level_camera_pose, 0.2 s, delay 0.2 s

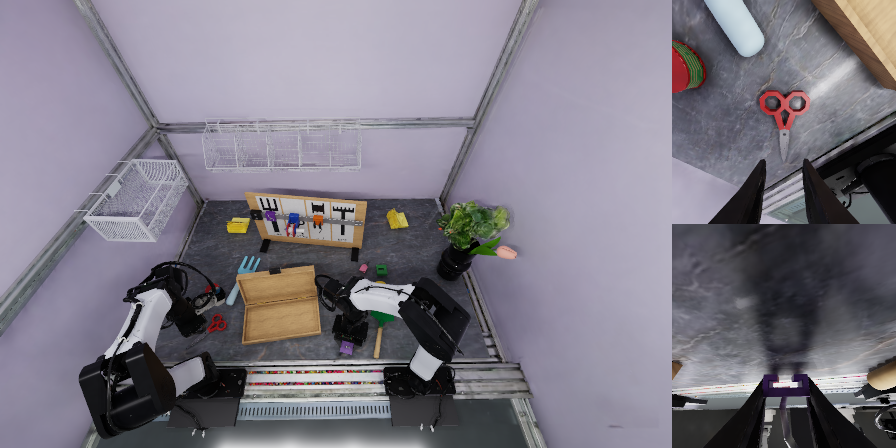R 29 866 216, -11 92 -39, 97 1 -25, 38. L -434 820 264, 0 100 0, 71 0 -70, 36. Camera 886, -1 77 63, 100 1 0
R507717304489592461597501475038 L392705316500600500571500430036

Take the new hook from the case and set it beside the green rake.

R507717303490591459597500475030 L392705316500600499571500430036
